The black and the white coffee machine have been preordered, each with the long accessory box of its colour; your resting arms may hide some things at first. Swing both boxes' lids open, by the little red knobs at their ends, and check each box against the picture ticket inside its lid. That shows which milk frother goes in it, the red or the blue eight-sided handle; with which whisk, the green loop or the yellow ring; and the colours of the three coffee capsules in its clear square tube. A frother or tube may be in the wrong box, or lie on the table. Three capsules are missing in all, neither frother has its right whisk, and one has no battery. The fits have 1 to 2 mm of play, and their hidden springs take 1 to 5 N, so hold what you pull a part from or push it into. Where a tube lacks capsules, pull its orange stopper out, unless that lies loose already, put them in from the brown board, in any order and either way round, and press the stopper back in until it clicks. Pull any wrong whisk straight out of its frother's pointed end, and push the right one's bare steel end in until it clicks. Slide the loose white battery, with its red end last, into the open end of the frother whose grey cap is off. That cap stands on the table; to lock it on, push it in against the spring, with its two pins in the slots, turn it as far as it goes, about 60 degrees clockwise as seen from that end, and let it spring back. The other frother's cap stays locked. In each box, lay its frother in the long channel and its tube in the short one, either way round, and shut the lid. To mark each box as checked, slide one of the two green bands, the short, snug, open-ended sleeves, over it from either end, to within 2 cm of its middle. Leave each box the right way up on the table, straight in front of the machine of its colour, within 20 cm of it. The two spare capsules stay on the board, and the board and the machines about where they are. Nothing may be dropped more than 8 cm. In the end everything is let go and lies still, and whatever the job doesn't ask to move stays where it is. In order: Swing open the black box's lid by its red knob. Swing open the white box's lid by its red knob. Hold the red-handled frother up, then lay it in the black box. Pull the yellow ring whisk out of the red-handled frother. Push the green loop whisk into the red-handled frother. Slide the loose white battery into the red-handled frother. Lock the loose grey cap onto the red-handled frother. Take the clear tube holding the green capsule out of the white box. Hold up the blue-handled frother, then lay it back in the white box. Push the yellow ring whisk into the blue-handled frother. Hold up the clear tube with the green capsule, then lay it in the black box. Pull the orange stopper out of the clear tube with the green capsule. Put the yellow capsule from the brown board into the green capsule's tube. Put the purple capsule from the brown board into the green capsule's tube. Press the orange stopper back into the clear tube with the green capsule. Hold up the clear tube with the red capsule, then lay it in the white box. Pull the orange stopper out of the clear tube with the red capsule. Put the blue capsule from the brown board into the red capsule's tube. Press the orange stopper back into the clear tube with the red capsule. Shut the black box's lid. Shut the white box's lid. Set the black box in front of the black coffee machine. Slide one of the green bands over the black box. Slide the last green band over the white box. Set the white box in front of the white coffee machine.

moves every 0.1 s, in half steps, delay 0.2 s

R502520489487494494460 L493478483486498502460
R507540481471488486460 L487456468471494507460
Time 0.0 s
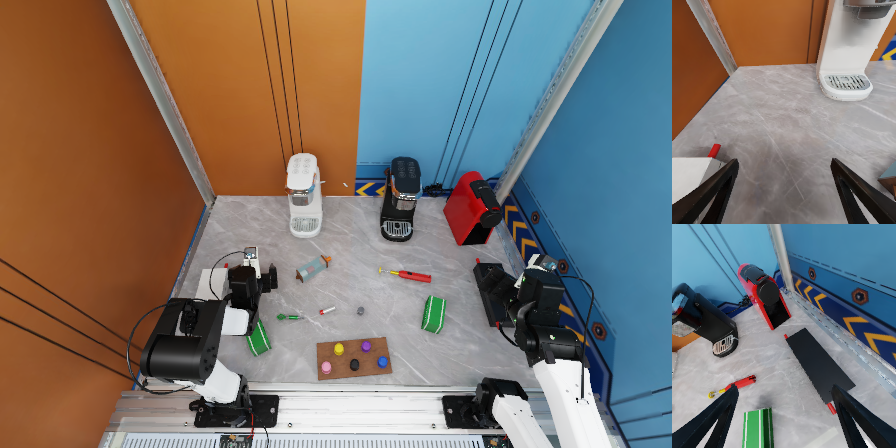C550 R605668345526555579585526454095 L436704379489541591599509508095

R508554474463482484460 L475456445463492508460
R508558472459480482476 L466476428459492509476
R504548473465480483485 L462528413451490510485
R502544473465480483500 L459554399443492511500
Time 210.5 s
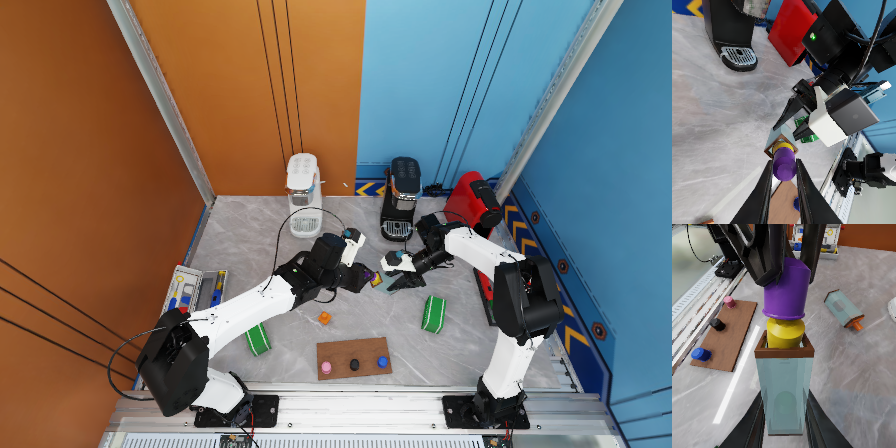C550 R534692354426564482475499597036 L523673352573557539568451445024

R497496496 L492518489497500505490
R497496496 L492516489497500505490
R497496496 L490518487497500507490
R497496496 L486520488497500507490
R497496496 L484520486497500507490
R497496496 L482522487497500507490
R497496496 L477524485497500507490
R497498496 L475526486495500507490
R497498496 L477526485495498507490
L480524487495500507490
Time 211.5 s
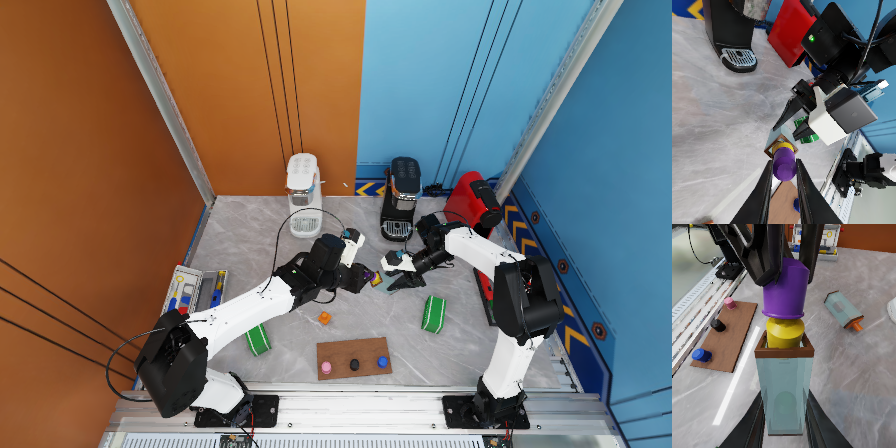C550 R534692354425564481475499597036 L522673352573556539567451444024

L482524489495500507490
L482524489495500509490
L482524489495500509490
L482524489495500509490
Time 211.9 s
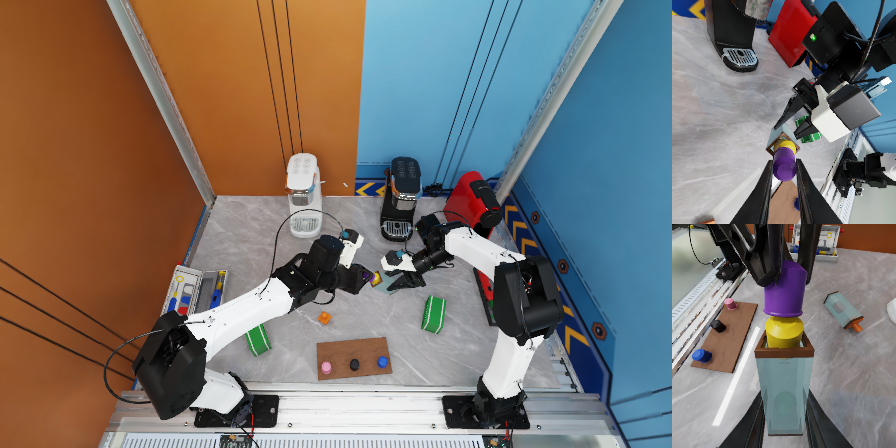C550 R534692354425563481475499597036 L522673352573556540567451444024

L482524489495500507490
L482524489495500507490
L482526487495500509490
L480528487495500509490
L478530487495500509490
L476530488495500509490
L475530486495500509490
L475530486495500509490
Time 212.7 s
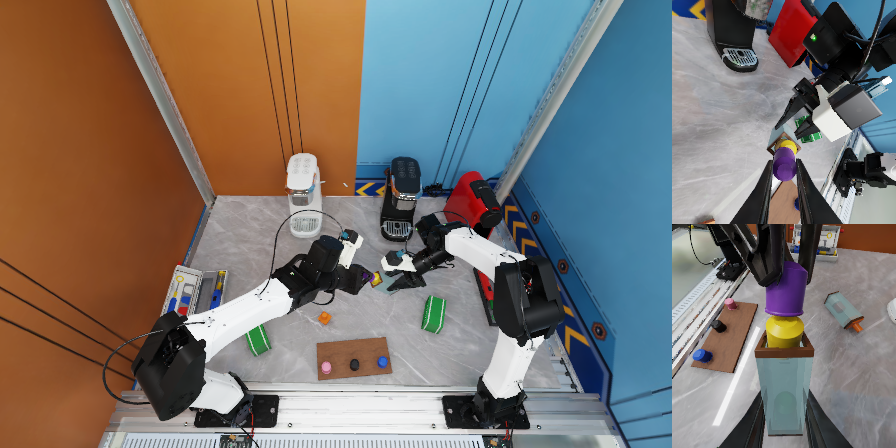C550 R534692354425563481475499597036 L521674352573556540567451445024

L479528485495500509490
L480528487495500509490
L482526487495500509490
L482526487495500509490
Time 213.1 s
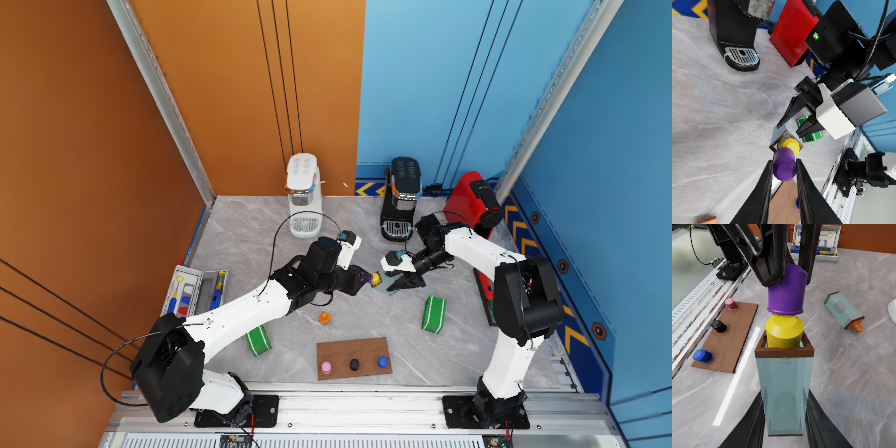C550 R534692354425563481475500597036 L521674351573556540568451445024

L482526489495500509490
L482526489495502509490
L482526487495500509490
L482526487495500509490
L480528487495500509490
L480530487493500509490
L478530487493500509490
L475532486493500509490
L477532485493502509490
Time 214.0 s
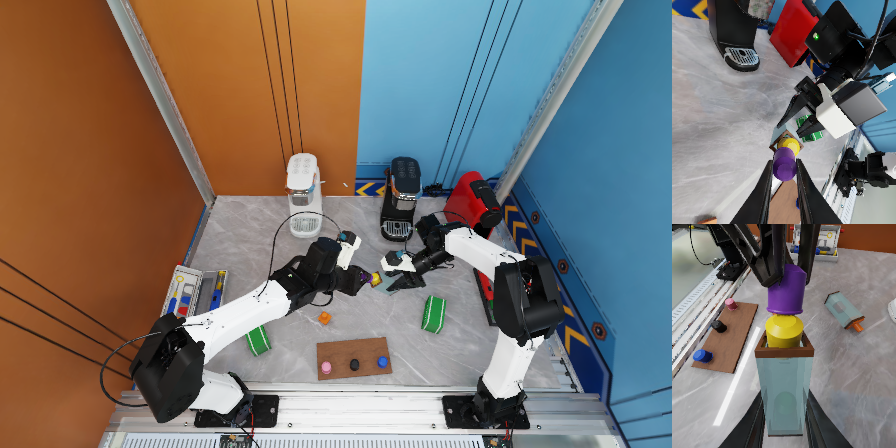C550 R534692354425563481475500597036 L520674351573555540567451445024

L479530485493502509490
L481528485495502509490
L481528485495502509490
L481528485495502509490
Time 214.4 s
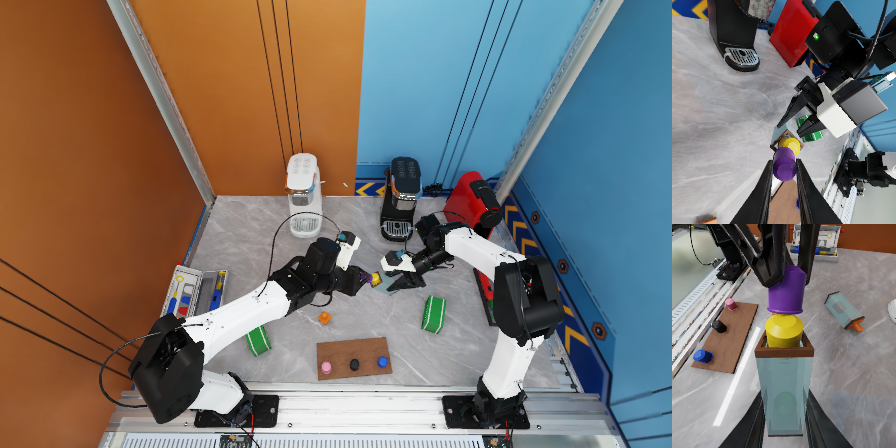C550 R534692354425563481475500597036 L520675351573555540567451444024

L482526487495502509490
L482526487493502509490
L482528487493500509490
L482526487493502509490
L482528487495502509490
L480530487495500509490
L479530485495502509490
L477532485493500509490
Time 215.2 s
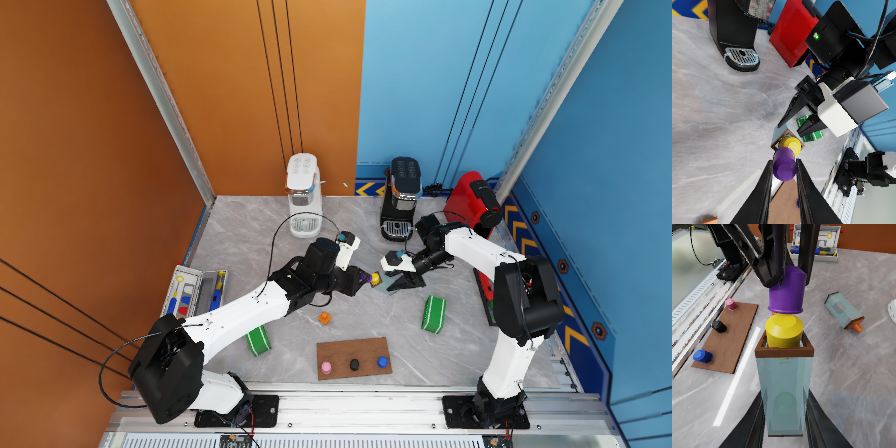C550 R534692354425563481475500597036 L520675351573555540567451444024

L475532486493500509490
L477532483493502509490
L477532483493502509490
L481528485495502509490
